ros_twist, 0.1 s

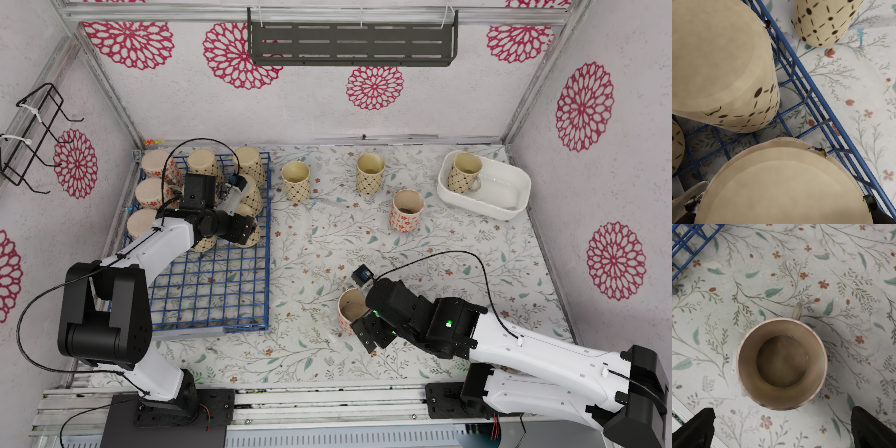R 157 -85 139, 43 37 -82, 65 -76 0, 91. L 409 218 96, 52 -27 -81, -45 -89 1, 76. Camera -104 0 913, 52 -2 -85, -3 -100 1

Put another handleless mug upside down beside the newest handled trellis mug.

right_twist: {linear: {x: 0.040, y: 0.038, z: -0.126}, angular: {x: -0.02, y: 0.02, z: 0.04}}
right_gripper: {position: 0.091}
left_twist: {linear: {x: 0.000, y: 0.000, z: 0.000}, angular: {x: 0.00, y: 0.00, z: 0.00}}
left_gripper: {position: 0.035}
